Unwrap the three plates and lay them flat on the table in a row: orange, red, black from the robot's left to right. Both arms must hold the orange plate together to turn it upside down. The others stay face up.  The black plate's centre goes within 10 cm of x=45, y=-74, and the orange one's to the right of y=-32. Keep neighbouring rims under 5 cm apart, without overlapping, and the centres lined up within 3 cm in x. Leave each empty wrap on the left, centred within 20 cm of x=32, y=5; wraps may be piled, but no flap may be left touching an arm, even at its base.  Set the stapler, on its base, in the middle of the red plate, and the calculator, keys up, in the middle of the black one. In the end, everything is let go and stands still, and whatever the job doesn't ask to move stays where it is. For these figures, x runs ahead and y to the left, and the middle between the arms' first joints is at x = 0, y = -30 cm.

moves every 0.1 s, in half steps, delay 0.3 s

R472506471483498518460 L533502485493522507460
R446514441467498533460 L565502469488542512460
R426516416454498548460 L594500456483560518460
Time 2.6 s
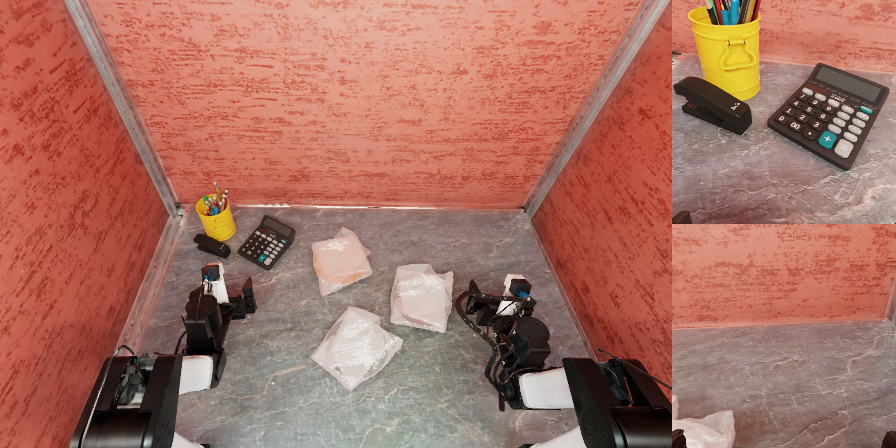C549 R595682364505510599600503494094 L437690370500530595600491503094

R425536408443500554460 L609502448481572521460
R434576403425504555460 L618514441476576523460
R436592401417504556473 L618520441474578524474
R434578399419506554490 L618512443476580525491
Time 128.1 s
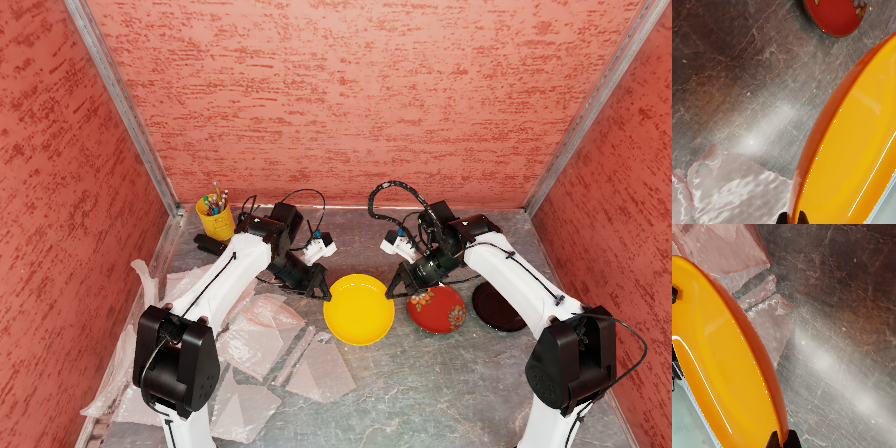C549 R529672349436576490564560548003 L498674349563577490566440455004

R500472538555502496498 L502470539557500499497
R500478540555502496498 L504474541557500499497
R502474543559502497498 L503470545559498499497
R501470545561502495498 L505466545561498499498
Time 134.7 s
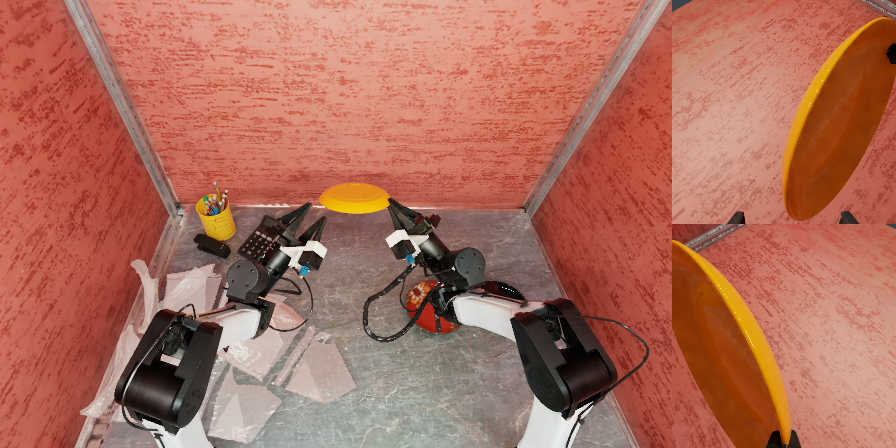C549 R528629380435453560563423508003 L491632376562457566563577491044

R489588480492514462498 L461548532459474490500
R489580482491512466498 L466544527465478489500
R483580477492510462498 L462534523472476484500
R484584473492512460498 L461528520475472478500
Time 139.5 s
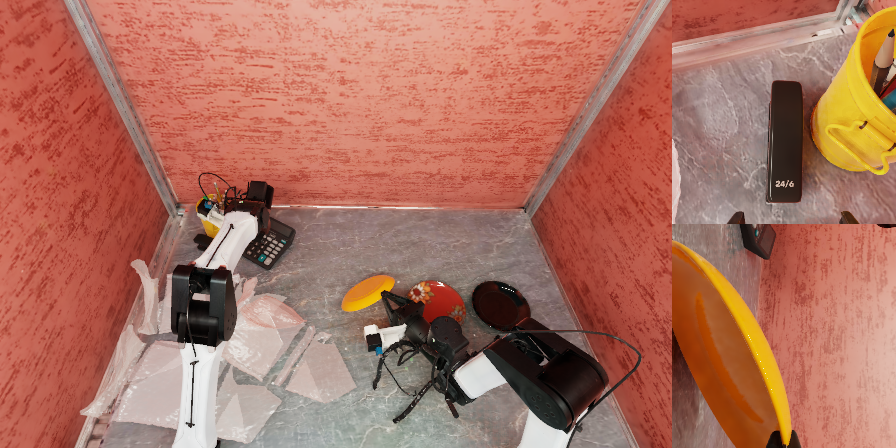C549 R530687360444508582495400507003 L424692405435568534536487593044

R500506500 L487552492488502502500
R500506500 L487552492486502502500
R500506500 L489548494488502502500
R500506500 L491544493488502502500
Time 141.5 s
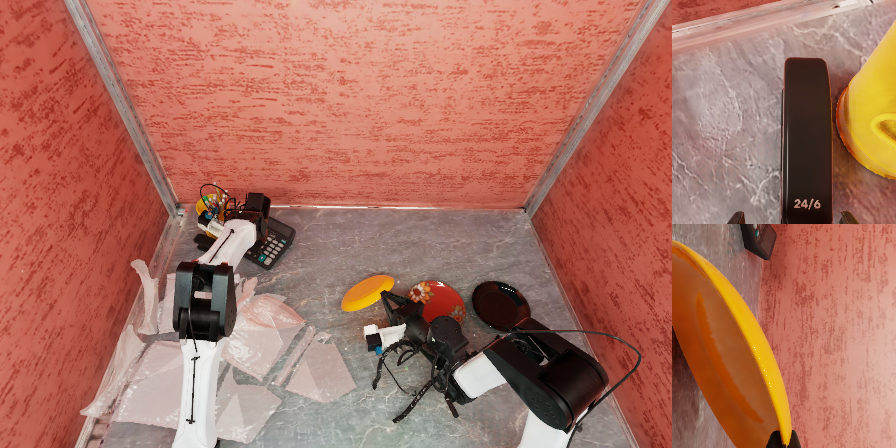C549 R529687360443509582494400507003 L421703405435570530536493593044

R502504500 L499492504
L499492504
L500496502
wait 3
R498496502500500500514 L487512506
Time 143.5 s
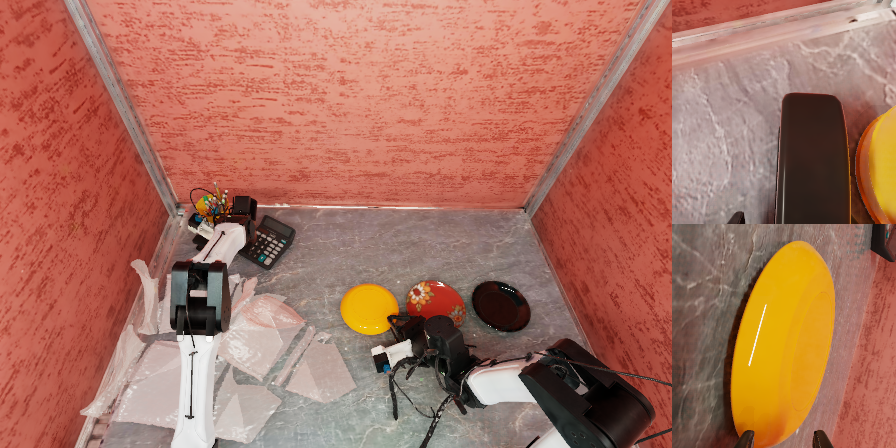C549 R536706349451551570472414542029 L411710408433568529533493594044

R487484522499500496500 L506510501498502498492
R491494519493500491500 L504506499
R497496508493500493500 L504502499500500500495
R507498495495500493500
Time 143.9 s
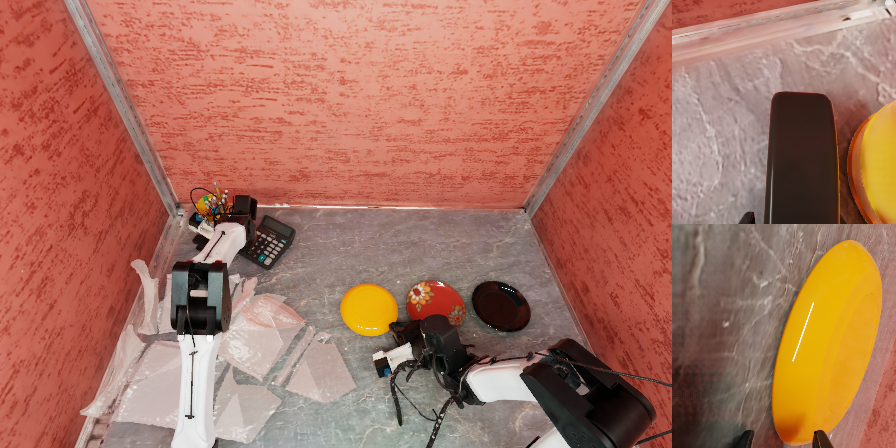C549 R537711348454560565466420550029 L411710409434569530534492594034

R517496482 L502502498500500500495
R522494473 L500502498500500500495
R527476466 L500502498500500500492
R525462465 L501502496500500500493
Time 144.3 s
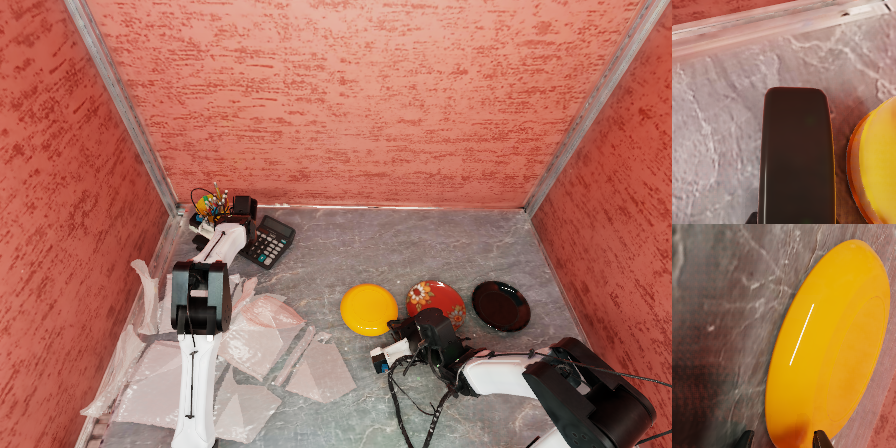C549 R537711349456564563463423553029 L412711410434569530534492594029

R520456475 L501502496500500500493
R510448487508500503500 L501502496500500500485
R502440500513500506500
R497432508519500509500 L501502496
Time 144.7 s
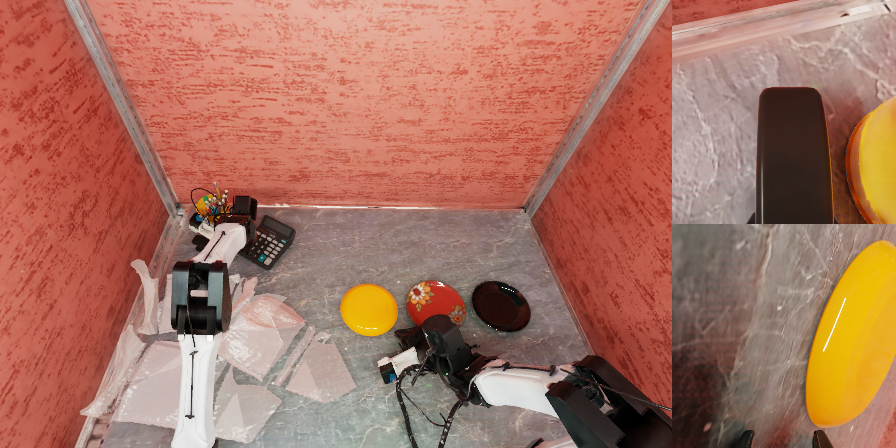C549 R542711342458569559461428557029 L412711410434569530534492594028

R492430515521500511500 L501502496
R491430519523500512500 L501502496
R489432521523500512500 L501502496
R488428523524500514500 L501502496
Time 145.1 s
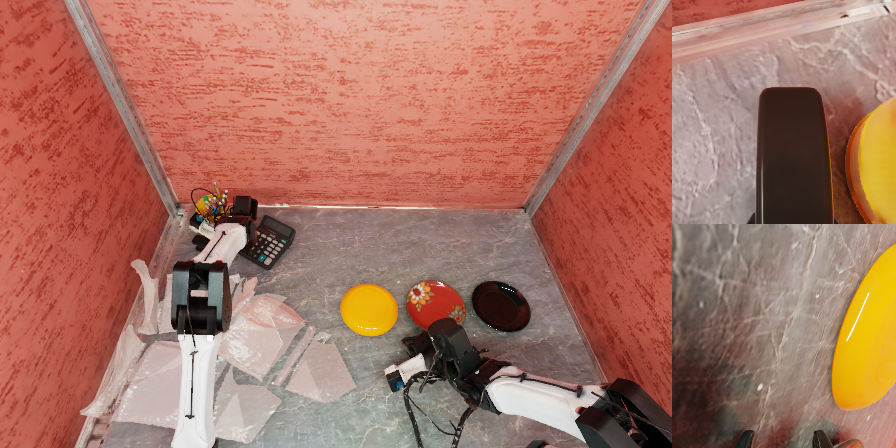C549 R545710337461573556459432560029 L412711410434569530534492594028

R488426525524500514500 L503502496
R486430526524500514500 L501502496
R482436528524498514500
R481438532524498514500 L501502496
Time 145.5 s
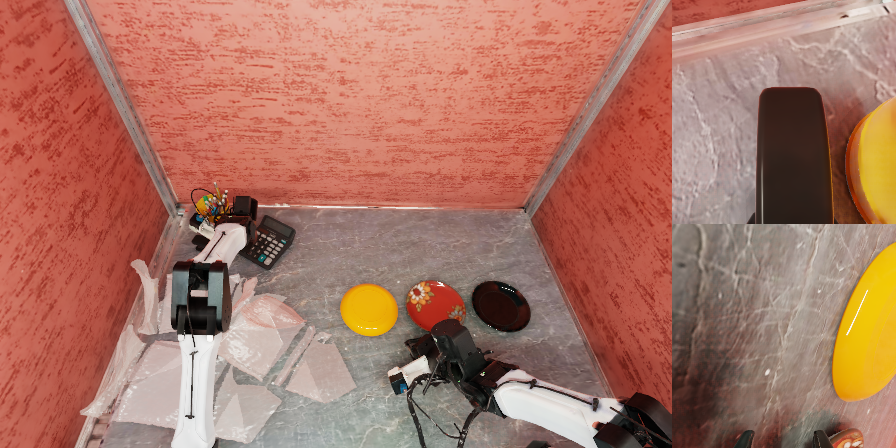C549 R546708335461574555458433561029 L412711410434569530534492594028

R478438535526498514500 L501502496
R478436535528500514500 L501502496
R478434537528500516500 L503502496
R478438537526500516500 L503502496
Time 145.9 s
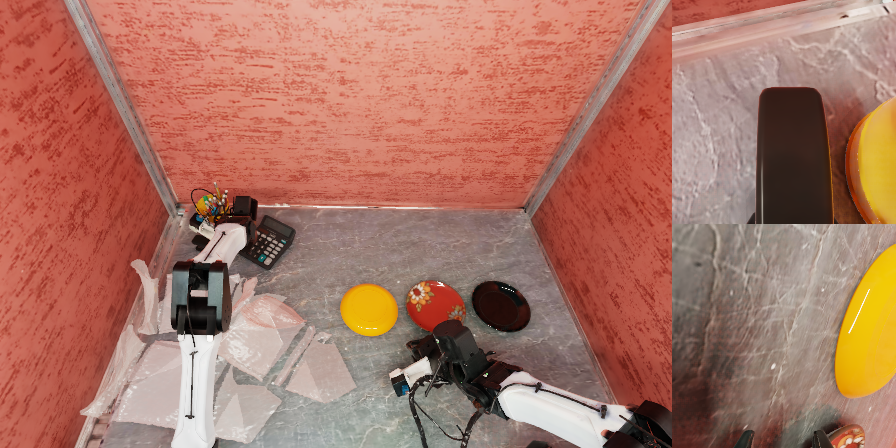C549 R547708334462575554458434562029 L412711410434569530534492594028

R481448533522500513500 L501502496
R484462526517500509500 L501502496
R489470521513500506500 L501502496
R491476517509500505500 L503502496
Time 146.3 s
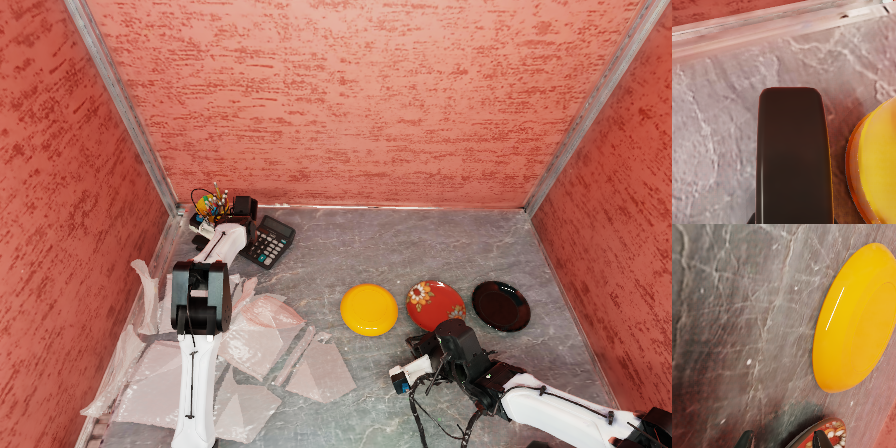C549 R546704335459571558459429558029 L412711410434569530534492594028

R494484511506500503500 L501502496
R499494506 L501502496
L501502496
R502504498 L501502496
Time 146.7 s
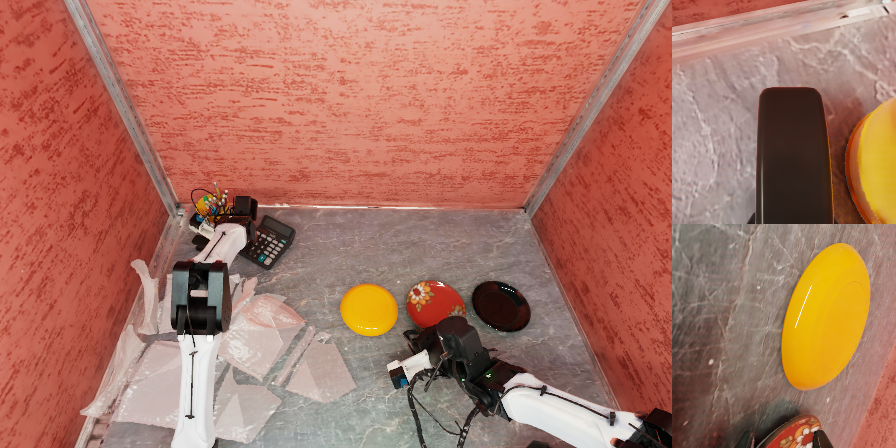C549 R544700338457566562462425554029 L412711410434569531534491594028

R502504498 L503502496
R502504498 L501502496
R502504498 L503502496
R502504498 L501502496
R501504496 L501502496
R501504496 L501502496
R501504496 L501502496
R500504498 L503502496
R500504498 L501502496
L501502496
L503502496
R519492493495516505511 L504470488
R538484490490530513511 L507438479
R555474486487542516506 L515406466
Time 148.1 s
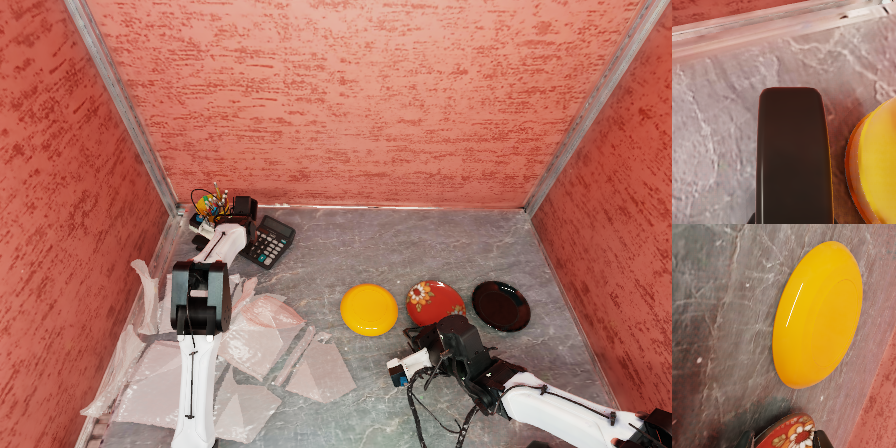C549 R544700339457565562462424553029 L412711410434568531534491594028

R567478484483550520500 L522374461500502500490
R574490479479554517500 L547354469508510503490
R574496477475554516500 L573350475512520504490
R574496477475554516500 L604370479512534504490
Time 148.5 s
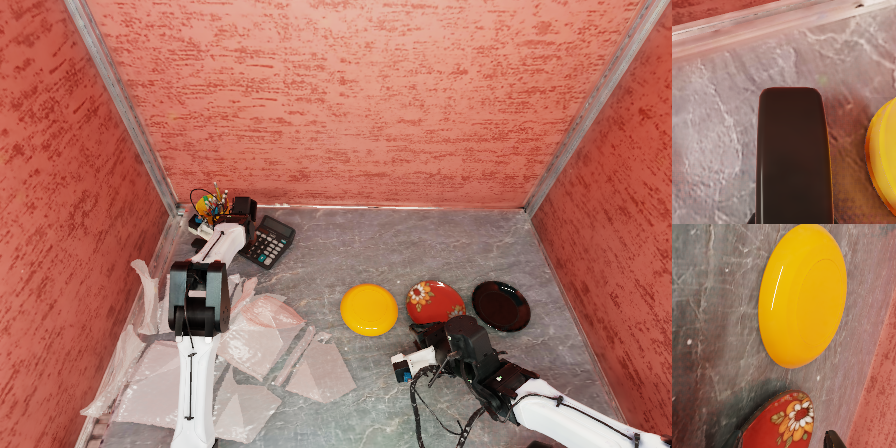C549 R548694338459563566473423557039 L412709405435571527535496594028

R574492479475556518500 L623394486509544505490
R572486481477556519500 L630418494509554505490
R569482482479556521500 L633430504511560506490
R570484480481554521500 L632436512514566504490
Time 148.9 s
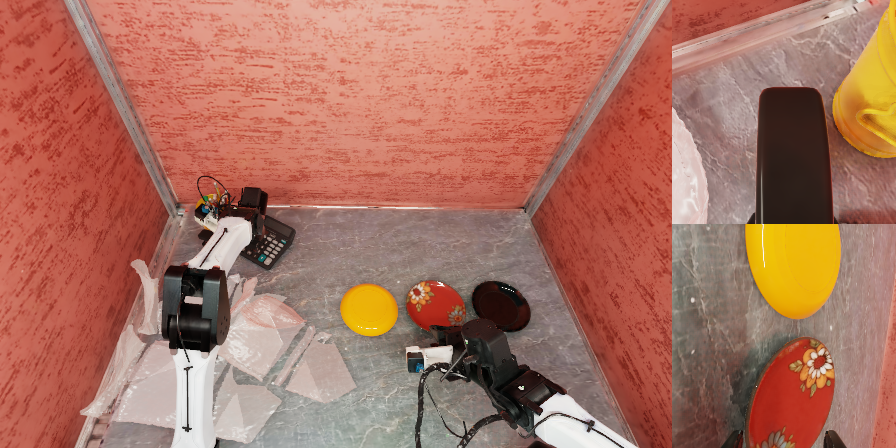C549 R557691335470566569496427568039 L425693400439571535546496589028

R572484479481554519500 L634434522518570503490
R570484476481554519500 L638434527520572501490
R568484476481554519500 L643434530520574499490
R567488474483554522500 L647432528520576499490
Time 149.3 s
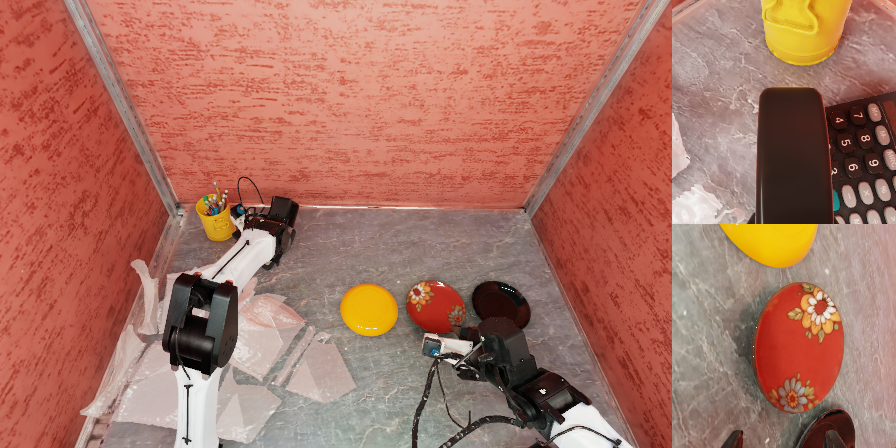C549 R567687333481569570522433571039 L447692396452573549572500570028

R567490474483554522500 L652432527521578497490
R567490472485554522500 L653432521521576497490
R565488473487552522500 L653430517521576495490
R563488471487552522500 L655432507523574495490
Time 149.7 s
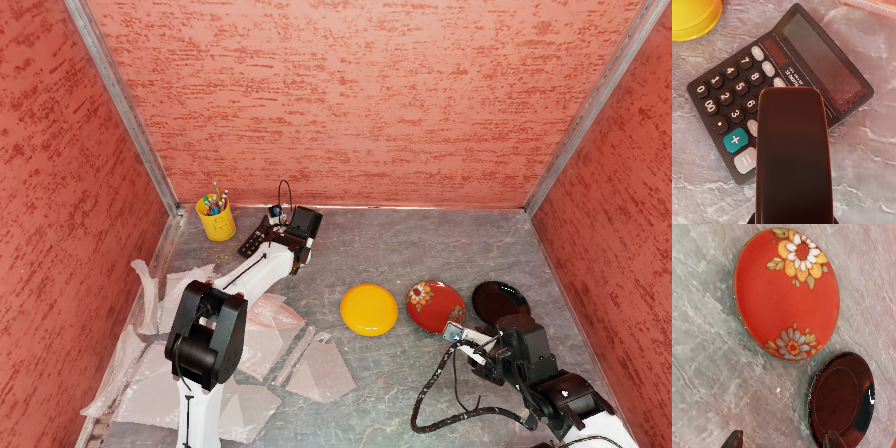C549 R577683330492572568546442567039 L469692395474574562592501538028

R561488471487552522500 L654436499521572495490
R557490470488550523500 L656442487521568493490
R555492470490548525500 L657446479519566493490
R553494470490548525500 L657454467519562493490
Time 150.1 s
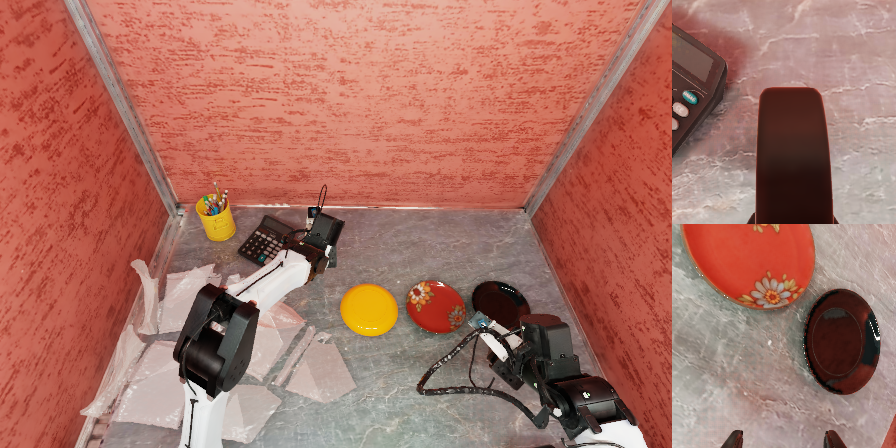C549 R588680326504576565568451554039 L491692393499575566600500501028

R551490471490546525500 L656462459517558493490
R549488473492546525500 L657470449518554491490
R549488473492546525500 L656480443516550490490
R548494475492546527500 L655486437514548490490
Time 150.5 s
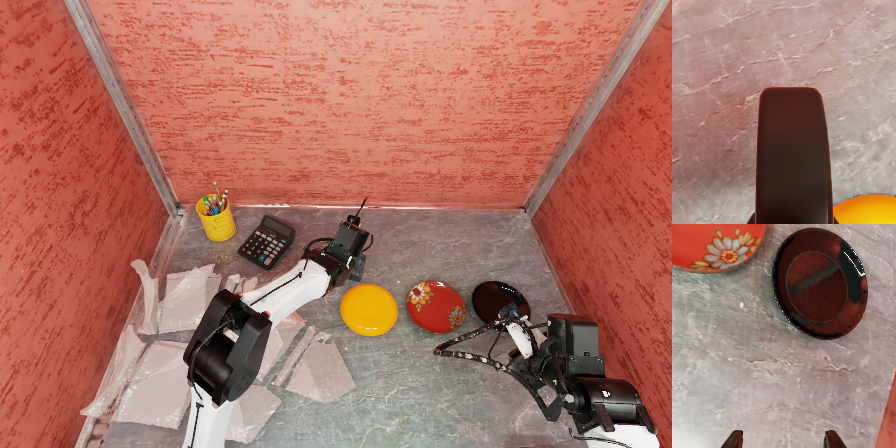C549 R599678322514579559585460534039 L513691385521574563595500468028

R546498475490544527500 L654486432514546490490
R546496475492544527500 L653484436514544490490
R544494476492544527500 L654476443514542486490
R546492477494544527500 L638484472517532484490
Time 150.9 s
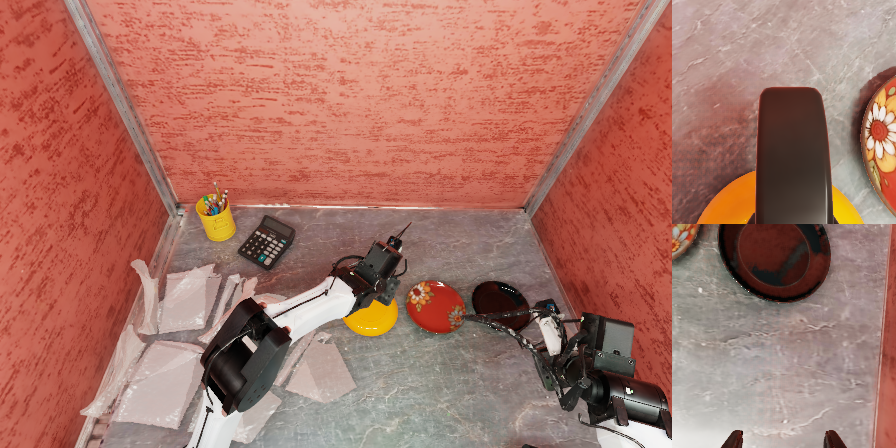C549 R609675318520582553595470510039 L535695371537575555583500444028

R546492479494544525500 L616498497515522482490
R546494477494544525500 L589516526515512484490
R544492478494544525500 L568526545515504484490
R527496484495530519500 L552512546515502482490
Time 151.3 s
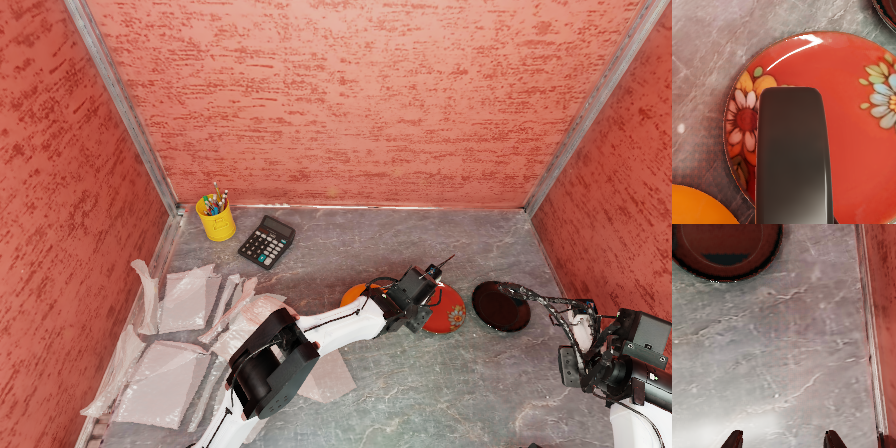C549 R618673314524586544597480486039 L554702358547576545569500428028

R507500493498516514500 L535518534512500486490
R492504497498506510500 L522516526509500491490
R492502499501502506500 L513512518507500495490
R494500501 L506510515
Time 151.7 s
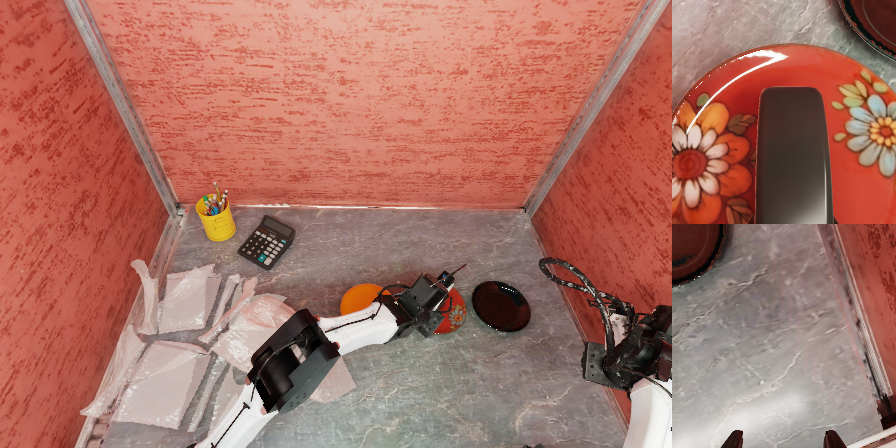C549 R626672311524590536593489466039 L563708360552572545566499425028

R494500501 L504510513
R496500501 L504510513
L504510513
L502508510
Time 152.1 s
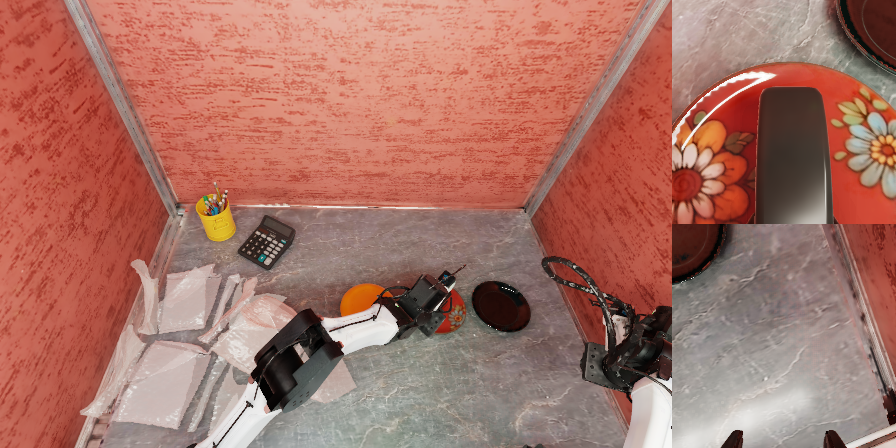C549 R626673311522591535593491465039 L564708361554570547566499425028

L501508508
L499508506
L499506504
L498506502
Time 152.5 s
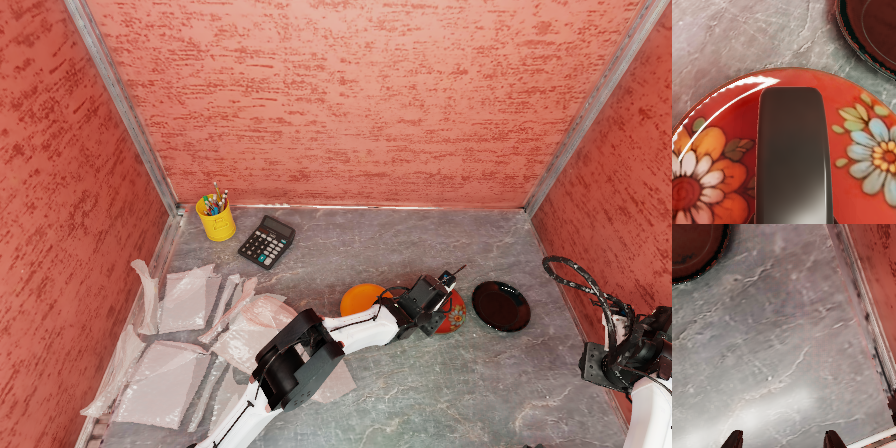C549 R625673311521591535593492465039 L565709362555569548566499425027

L496506499
L494506497
L496506497
L496506497
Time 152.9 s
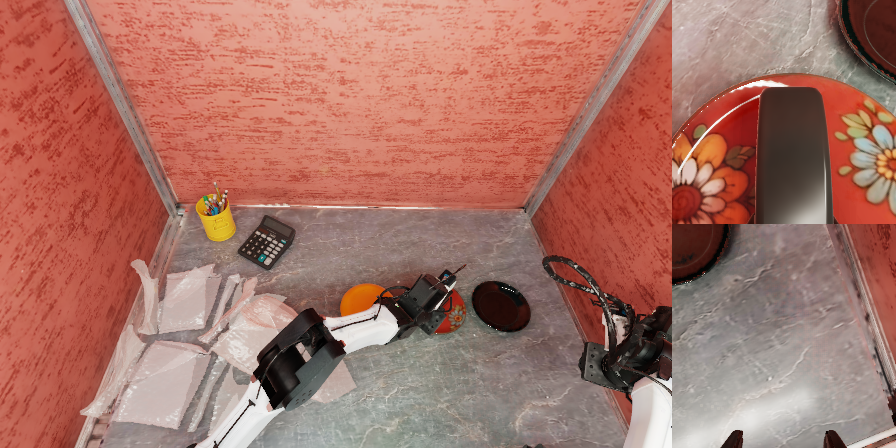C549 R625673311521591536593492465039 L566709363555568548566499425027

L496506497
L496506497
L496506497
L496506497
L496504497
L496504497
L496504497
L496504497
L496504497
L496504497
L496504497498500502530
L496504497498500502530
L500500500500500500521
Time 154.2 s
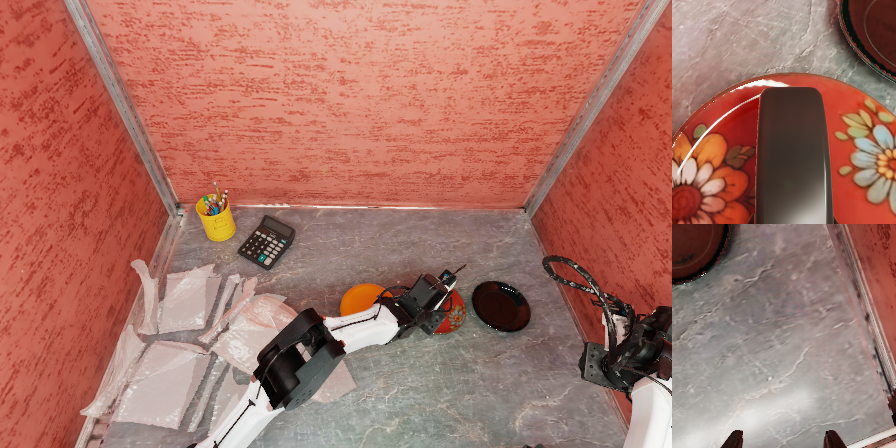C549 R625673311521591536593492465039 L566709363555568548566499425027

L513476508505500493500
L513474508505500491500
L513474506505500491500
L504444499505500491500
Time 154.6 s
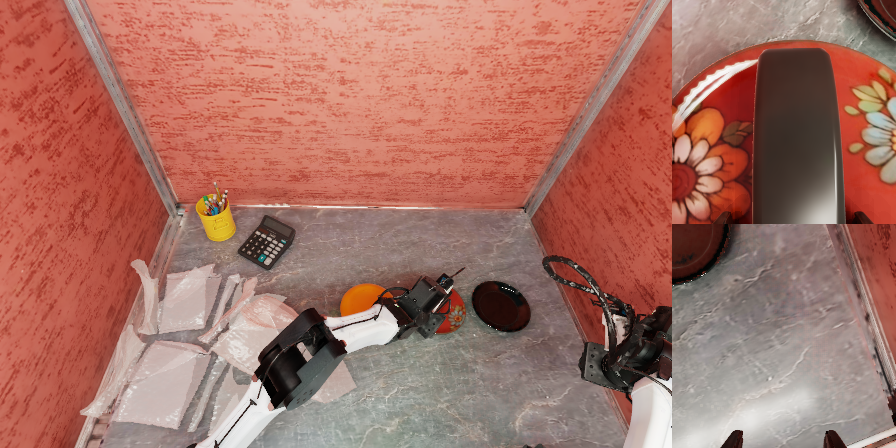C549 R625673311521591536593492465039 L563713361552572546566500425056

L493414491505500493500
L482388487507498493500
L474364488507496491500
L451354527516484490500
L430360564524472491500
L400380600527458496500
L381400617528450500500
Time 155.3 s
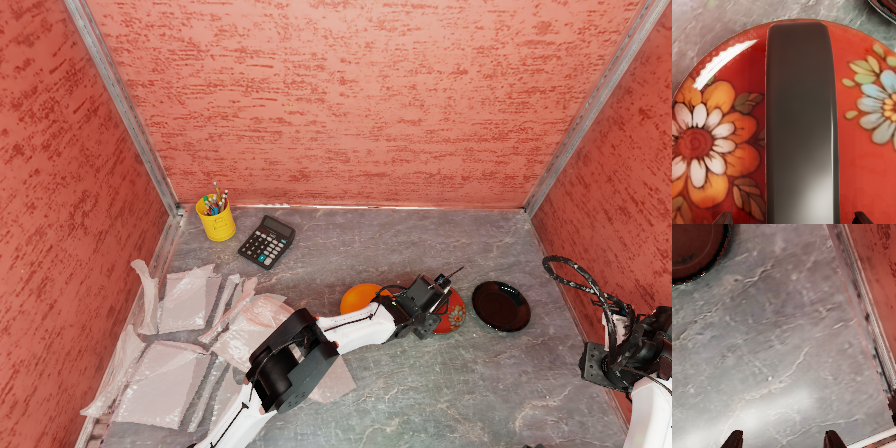C549 R625673311521591536593492465039 L559708358548576544566501425056

L376408621530446503500
L377404617532446503500
L380398611534446503500
L382390610538444502500
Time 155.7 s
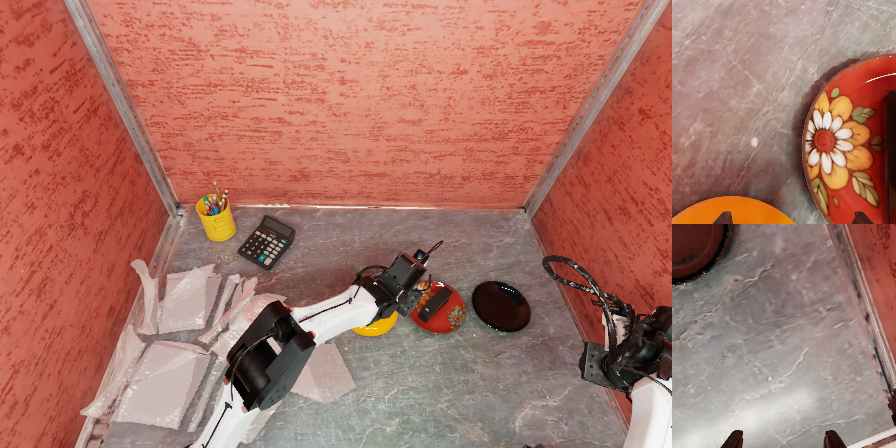C549 R625673311521591536593492465039 L543699372536574557578509439056

L385390606542442500500
L385396602544438501500
L383414591544436503500
L382428587546432505500
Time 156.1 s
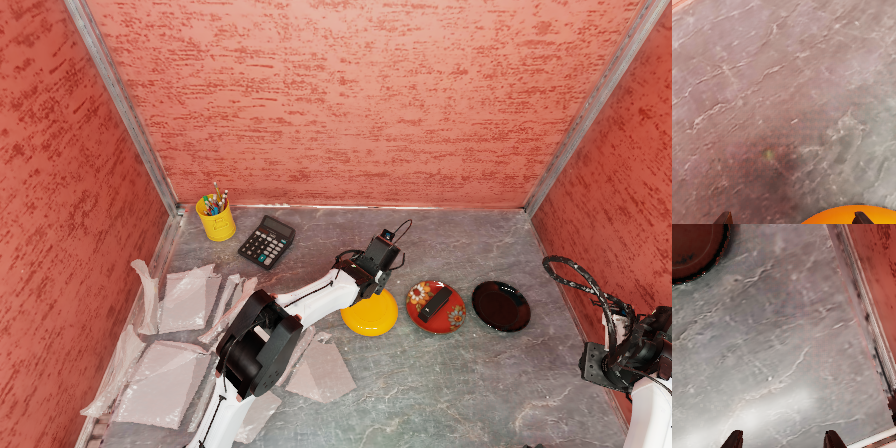C549 R625673311521591536593492465039 L521698387511572568589523461056

L379452579545430507500
L378468572545428509500
L377470566547426509500
L377462564549426509500
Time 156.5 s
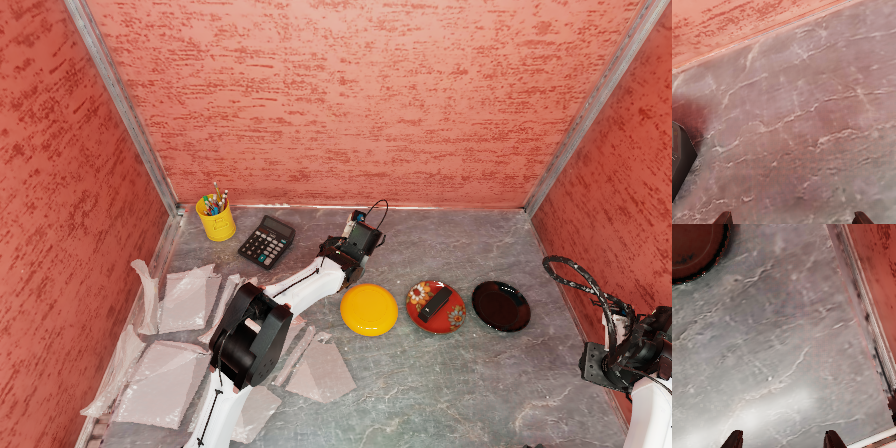C549 R625673311521591536593492465039 L501693399484562577594534491056

L390464560549434508500
L403474554546444505500
L428498546536462501500
L453514543531476499500
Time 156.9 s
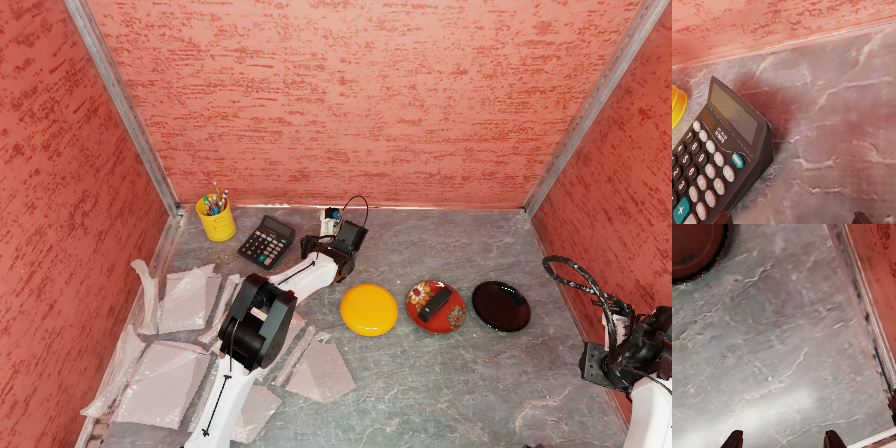C549 R625673311521591536593492465039 L482698408453550573586543525056

L480496535529486494500
L500470528529492492500
L510446526529494492500
L511436522529494492500
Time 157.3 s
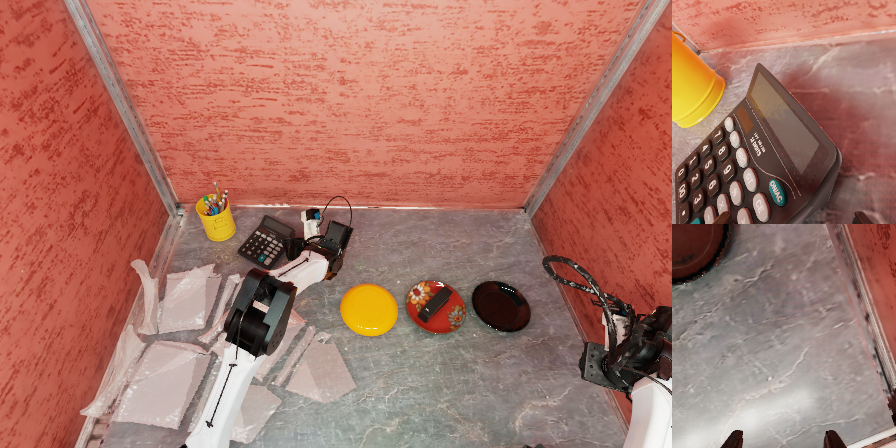C549 R625673311521591536593492465039 L469707413438542567578547542056

L511440520525496494500
L509442518525496494500
L510446516521496493500
L508456511517498494500
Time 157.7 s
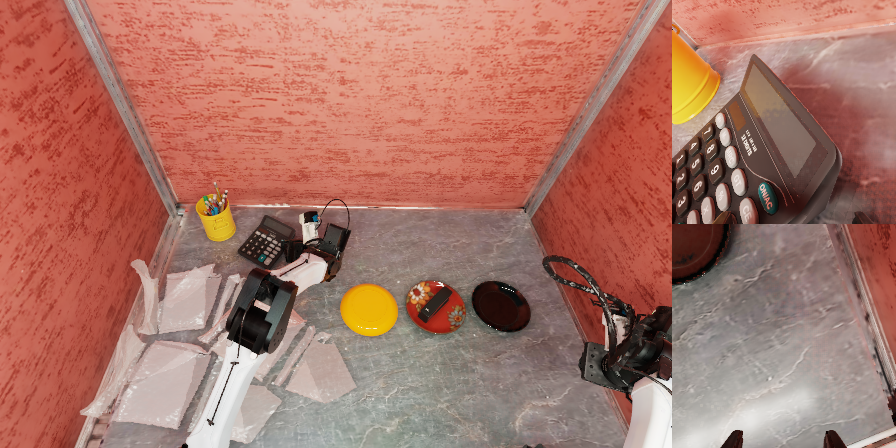C549 R625673311521591536593492465039 L468709414438541567577545544056

L507464509511498496500
L504476503507500497500
L502480500
L500486498
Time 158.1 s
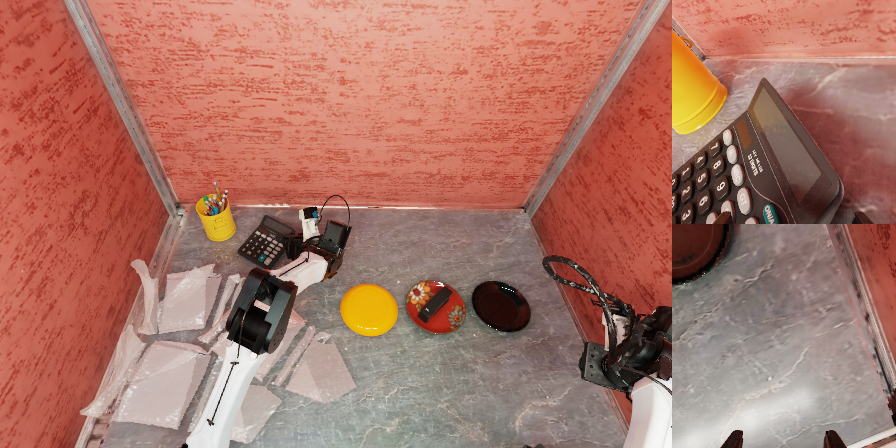C549 R625673311521591536593492465039 L468705416437537569577541549056

L500492498
hold
L499508496
L499512496
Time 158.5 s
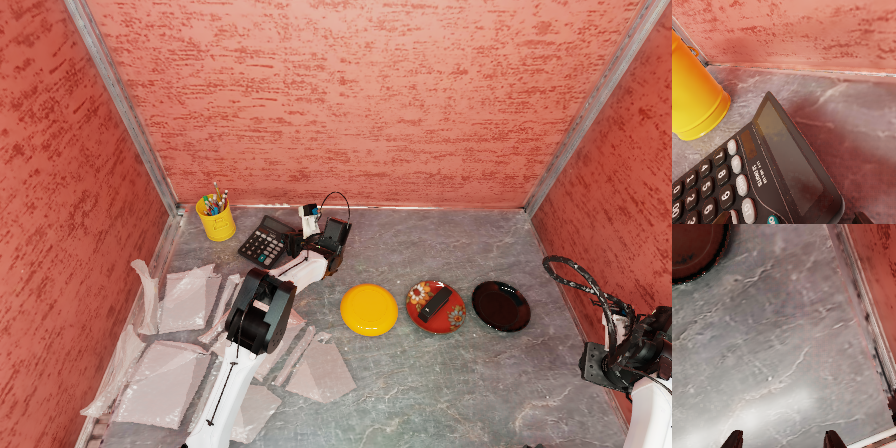C549 R625673311521591536593492465039 L469701417437535569577538551056

L499512496
L500510498
L500506498
L500506500
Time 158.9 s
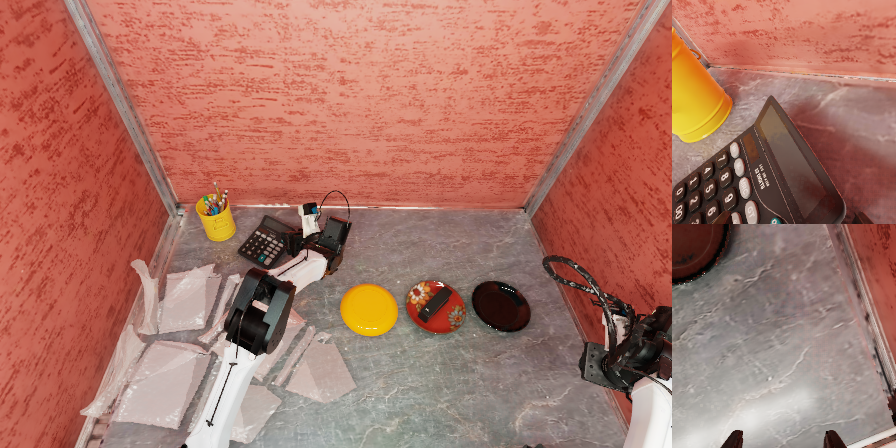C549 R625673311521591536593492465039 L468701417437535570577538551056

L500506500
L500504500
L502504500
L502504500
L500504500
L490514511
L481524521
L477532531
L468540538
L465548543
L467552542
